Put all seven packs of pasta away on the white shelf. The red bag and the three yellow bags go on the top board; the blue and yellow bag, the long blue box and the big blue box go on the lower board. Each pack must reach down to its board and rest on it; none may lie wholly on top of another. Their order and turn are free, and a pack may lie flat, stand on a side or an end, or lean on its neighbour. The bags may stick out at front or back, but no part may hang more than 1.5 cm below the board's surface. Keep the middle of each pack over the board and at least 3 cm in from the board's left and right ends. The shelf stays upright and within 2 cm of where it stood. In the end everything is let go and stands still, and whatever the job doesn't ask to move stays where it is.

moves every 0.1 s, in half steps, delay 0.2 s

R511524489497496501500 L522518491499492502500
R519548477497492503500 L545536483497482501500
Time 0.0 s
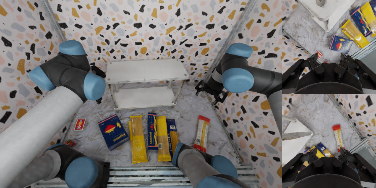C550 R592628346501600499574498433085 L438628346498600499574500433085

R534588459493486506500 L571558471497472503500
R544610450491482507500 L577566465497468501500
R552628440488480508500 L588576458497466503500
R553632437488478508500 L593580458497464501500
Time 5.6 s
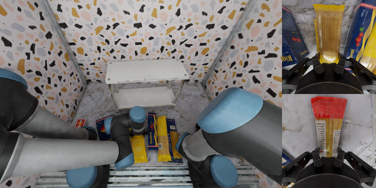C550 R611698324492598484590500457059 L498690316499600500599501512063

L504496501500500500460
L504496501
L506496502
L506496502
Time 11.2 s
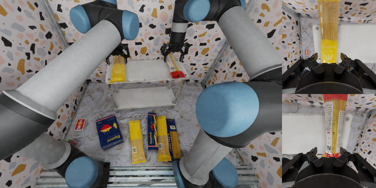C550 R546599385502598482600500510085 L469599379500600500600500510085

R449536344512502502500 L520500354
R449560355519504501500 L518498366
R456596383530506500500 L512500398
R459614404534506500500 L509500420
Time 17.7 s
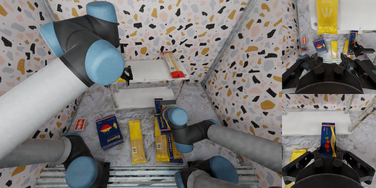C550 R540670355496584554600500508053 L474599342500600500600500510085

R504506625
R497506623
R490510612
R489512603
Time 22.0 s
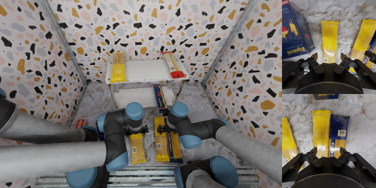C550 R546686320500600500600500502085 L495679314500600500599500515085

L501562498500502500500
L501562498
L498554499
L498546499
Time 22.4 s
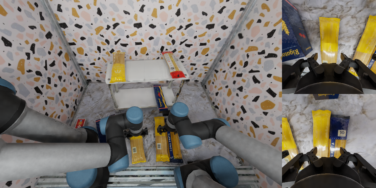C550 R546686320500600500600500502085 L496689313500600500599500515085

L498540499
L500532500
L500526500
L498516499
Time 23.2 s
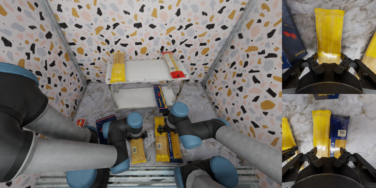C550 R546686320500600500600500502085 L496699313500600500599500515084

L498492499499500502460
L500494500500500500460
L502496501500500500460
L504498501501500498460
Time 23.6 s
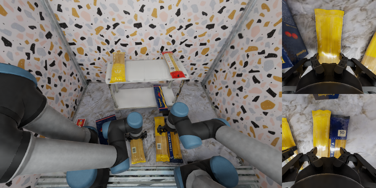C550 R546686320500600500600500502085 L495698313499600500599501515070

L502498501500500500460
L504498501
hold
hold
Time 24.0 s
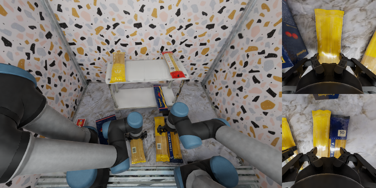C550 R546686320500600500600500502085 L495698313500600500599500515070

L502472501
L502446501
L504400506
L507374511500502500490
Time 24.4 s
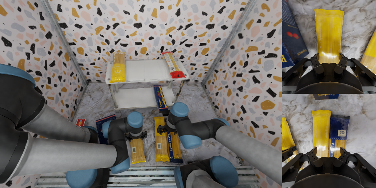C550 R546686320500600500600500502085 L495694313500600500599500515069

L510346519
L511338523
L512332526501502498490
L512332526
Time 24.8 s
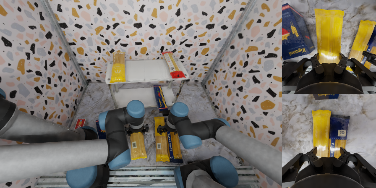C550 R546686319500600500600500502085 L497669316499600500599501514069

L512332526501504498490
L511334528
L511332528
L512332526500502500490
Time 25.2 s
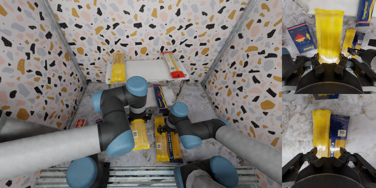C550 R546686319500600500600500502085 L498643320500600500599500512069

L509340540
L508346554500504500490
L502380592
L498410619
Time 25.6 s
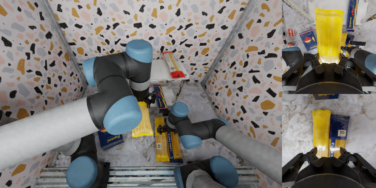C550 R546686319500600500600500502085 L500610327500600500599500511070

L492462648
L490488654
L486510657
L486514657
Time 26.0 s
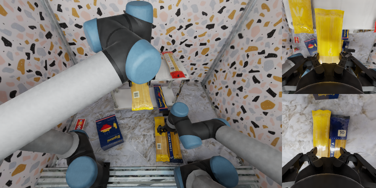C550 R546686319500600500600500502085 L500599351500600500599500510069

L488516658
L488516658
L488514651
L488516647
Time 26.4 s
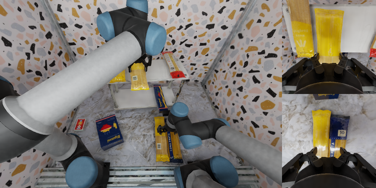C550 R546686319500600500600500502085 L497601376500600500599500510069

L492530608
L495546571
L498542527
L500532513
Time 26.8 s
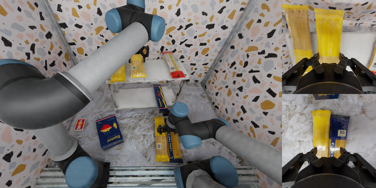C550 R546686319500600500600500502085 L495606400500600500599500510069

L500518500
L500514500
L500506500500500500516
L500502500500500500516
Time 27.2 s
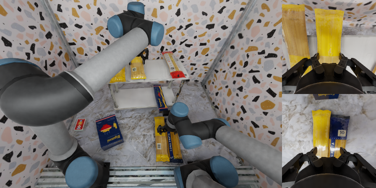C550 R546686319500600500600500502085 L495610402500600500599500510069

L500502500500500500516
L498502499498500499510
hold
hold
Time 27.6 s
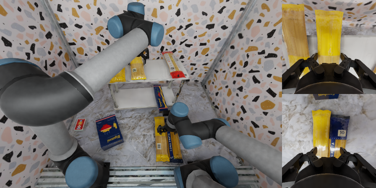C550 R546686319500600500600500502085 L496610402500600500599500510085

hold
hold
R481510499500502500500 L501472498
R464520499500506500500 L501444498
R449534500500510500500 L481432454
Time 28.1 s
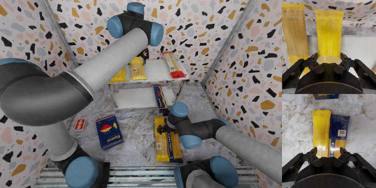C550 R546686319500600500600500502085 L495610402500600500599500510085

R448538502500510500500 L460444413
R463540501500506500500 L438468362
R480538503 L431482348
R486524503 L425498335
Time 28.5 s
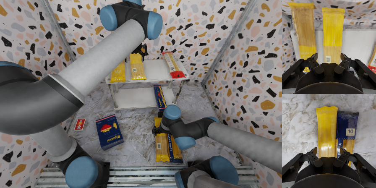C550 R537693319501600500600499497085 L489599389500600500599500510085

R480510503 L423500339
R470500501 L423518345501500492500
R466500505 L420534355501500485500
R464500504 L417562373501498475500
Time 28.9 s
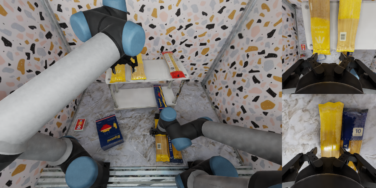C550 R534696319501600500600499497085 L476600360501600500599499510085

R466500505 L416576388499498468500
R475500504 L420598412499498457500
R486500503 L423608426500498453500
R506500502 L425618438501498451500
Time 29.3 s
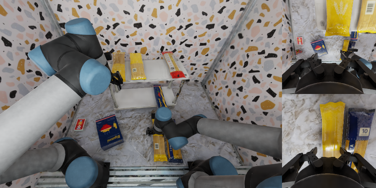C550 R528696319501600500600499497085 L461613339520598500597480511085

R520500503 L424618440499496451500
R520506503 L425618444500498449500
R515510506 L425618444500496449500
R507514505 L432618447500498453500
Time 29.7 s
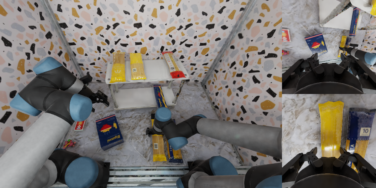C550 R530696319501600500600499498085 L447634328549587500586451513085

R507514505 L438618449499498457500
R504512506 L458616457499498468500
R504508506 L473616462501498475500
R504502506500502500460 L493600472500498487500
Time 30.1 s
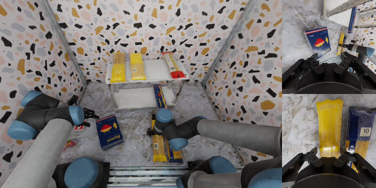C550 R531698319500600500600500498085 L436655320571571501570430514085

R504498506500502500460 L501582479501500492500
R504494506500504500460 L506542489
R504492506500504500460 L504518495
R504494506502504501460
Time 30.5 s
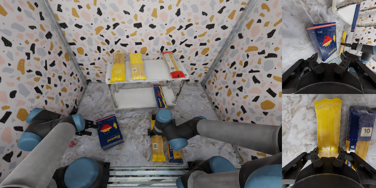C550 R531698319501600500600499498069 L435670316575566502566426514085

R504496508502502501460
R503498510
R503498510
R503498510
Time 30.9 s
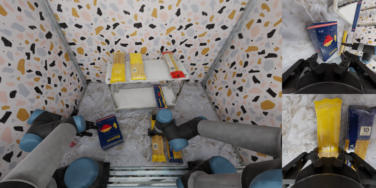C550 R531698318500600500600500498069 L435671315575566502565426514085

R502498507
R500498504
hold
hold
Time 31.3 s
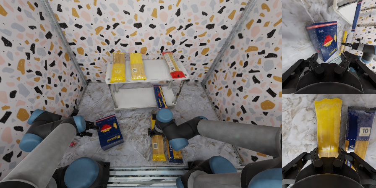C550 R531698319500600500600500497069 L436671315575566502565426514085

hold
R476494502
R452490501
R434464499
R437442496
R459402495
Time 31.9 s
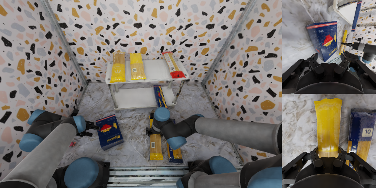C550 R525696320500600500600500496069 L436671315575566502565425514085

R481380495
R501354498500494500490
R507346503500492500490
R514336509499490502490
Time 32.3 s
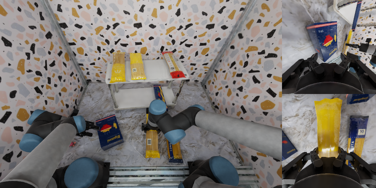C550 R521676320501600500600499496069 L436671315575566502565425514085

R519332513499492502490
R520330514500492500490
R520330514500492500490
R520332516502492501490
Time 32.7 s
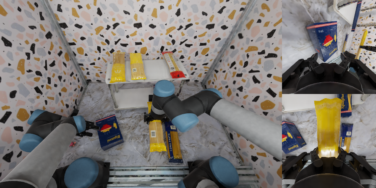C550 R524646322500600499600500501069 L436671315575566502565425514085

R522332517502492501490
R520340533500492500490
R517346551500492500490
R509384595500492500490
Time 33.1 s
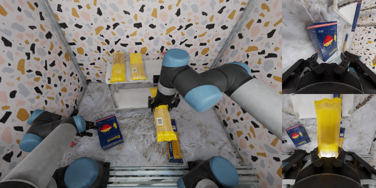C550 R527619325500600500600500505069 L436671315575566502565425514085

R503416625
R495468652
R491494655
R488516658
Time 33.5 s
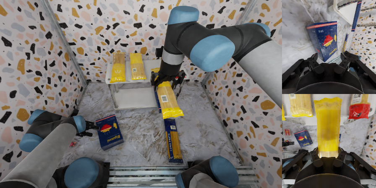C550 R528598346500600500600500509069 L436671315575566502565425514085

R487516660
R487518660
R489518660
R489518656
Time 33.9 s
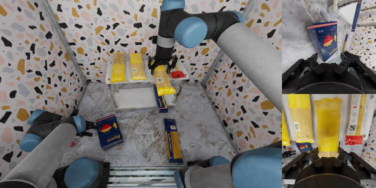C550 R526600374500600500600500509069 L436671315575566502565425514085

R488518651
R491532610
R494546573
R498546529
